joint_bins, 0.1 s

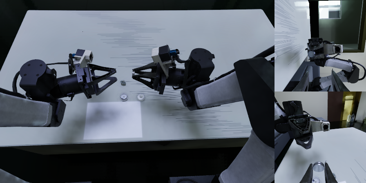R joints 8 112 39 66 -73 -3, 348 -21 144, 16 99 -3, 99 -16 -5, 19. L joints -3 104 30 73 73 -89, 328 53 166, 26 -97 0, -2 -1 100, 38. Camera 64 0 561, 47 -4 -88, -5 -100 3

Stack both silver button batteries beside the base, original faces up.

128 128 128 127 128 128 40 128 127 128 125 128 130 104
